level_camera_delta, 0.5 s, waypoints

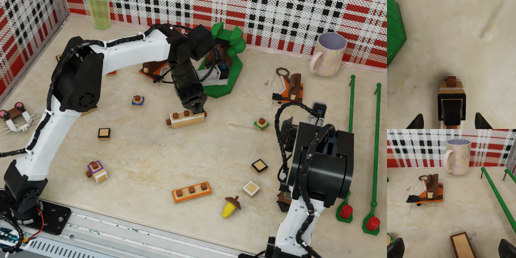R 304 854 723, 28 23 93, 96 1 -29, 94. L 9 883 827, 25 97 7, 29 0 -96, 54. Camera 952, 0 77 64, 100 0 0

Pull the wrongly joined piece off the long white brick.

L505517499499501501499
